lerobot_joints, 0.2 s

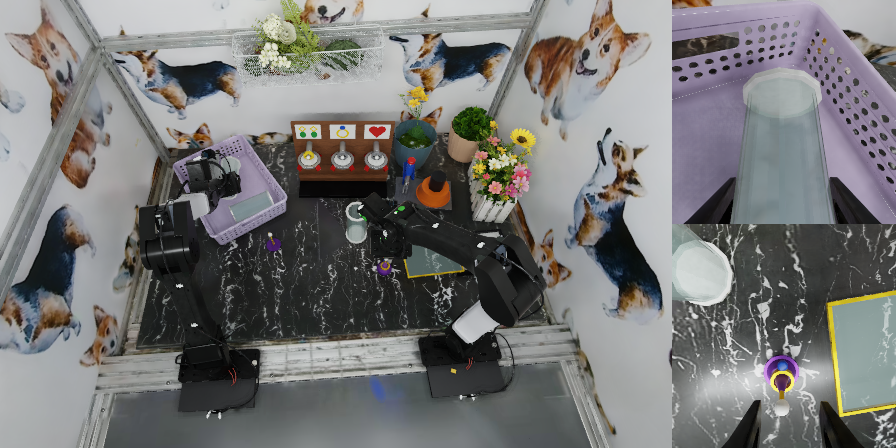R joints 36 86 60 -54 9 44, 248 -151 94, 22 -3 -97, -12 -99 1, 39. L joints 6 121 75 7 13 -7, 555 319 67, 78 -14 -61, 0 -97 23, 62. Camera -197 1 977, 52 -1 -85, -6 -100 -2
{"right_j1.pos": 36.0, "right_j2.pos": 86.2, "right_j3.pos": 60.5, "right_j4.pos": -54.4, "right_j5.pos": 8.7, "right_j6.pos": 44.0, "right_grip.pos": 42, "left_j1.pos": 5.8, "left_j2.pos": 120.6, "left_j3.pos": 74.6, "left_j4.pos": 7.3, "left_j5.pos": 12.8, "left_j6.pos": -7.0, "left_grip.pos": 67}

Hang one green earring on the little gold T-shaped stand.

{"right_j1.pos": 23.1, "right_j2.pos": 81.1, "right_j3.pos": 64.7, "right_j4.pos": -65.2, "right_j5.pos": 4.6, "right_j6.pos": 18.0, "right_grip.pos": 43, "left_j1.pos": 4.6, "left_j2.pos": 108.2, "left_j3.pos": 77.5, "left_j4.pos": -7.4, "left_j5.pos": 14.7, "left_j6.pos": -12.0, "left_grip.pos": 47}
